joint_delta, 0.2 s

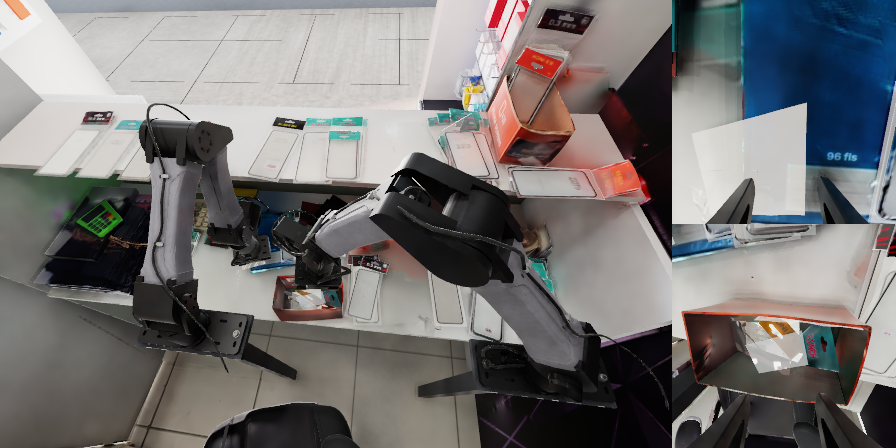R joints 68 137 83 -24 -2 60, 156 110 -195, 2 19 -98, 14 -97 -18, 50. L joints -1 148 39 33 -4 -20, 271 324 -315, 22 8 -97, 32 -95 -1, 48. Camera -83 -8 474, 52 11 -84, 12 -99 -6

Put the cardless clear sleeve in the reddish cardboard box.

R500500500500500500499 L500501500501499500500
